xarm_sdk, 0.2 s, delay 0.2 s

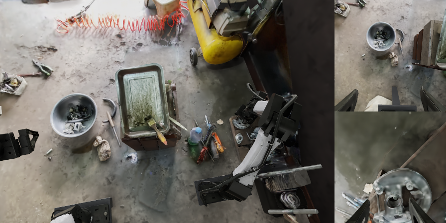R 339 -552 145, 13 -15 -98, -75 -66 0, 54. L 275 338 643, 48 1 -88, 0 -100 -1, 92. Camera 109 -66 1156, 31 -6 -95, -18 -98 0
right.set_servo_cartesian([338.6, -552.3, 144.9, -179.8, -11.4, -48.6])
right.set_gripper_position(503)
left.set_servo_cartesian([274.6, 338.1, 642.8, -179.3, -28.8, -0.2])
left.set_gripper_position(850)

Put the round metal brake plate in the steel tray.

right.set_servo_cartesian([336.0, -548.5, 141.0, -179.7, -10.7, -46.8])
right.set_gripper_position(498)
